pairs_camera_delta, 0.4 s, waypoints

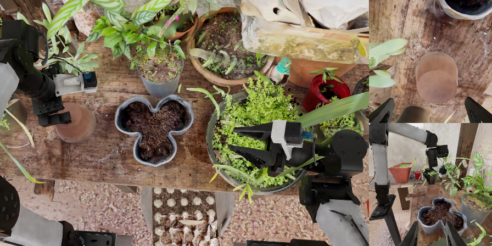R 107 33 589, -97 -22 8, 23 -91 35, 36. L -301 -50 734, 8 25 97, 26 93 -26, 94. Camera 797, 0 -35 -94

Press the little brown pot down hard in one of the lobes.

R: position x=+0 y=+0 z=+0 rotation rx=-0.1 ry=+0.1 rz=+0.1 grip=-1 | L: position x=-9 y=+16 z=+7 rotation rx=-6.3 ry=-3.6 rz=+4.6
